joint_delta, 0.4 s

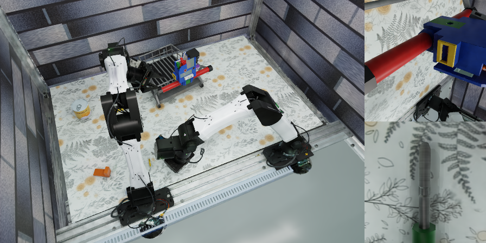R joints 80 127 98 -50 9 55, 101 150 18, 17 15 -98, 42 -90 -7, 15. L joints -9 109 103 -74 54 -19, 364 113 224, -2 -81 -59, 9 -58 81, 50. Camera -344 303 955, 55 -22 -81, -38 -92 0

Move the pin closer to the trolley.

R497477541431502506495 L500500500500500500501
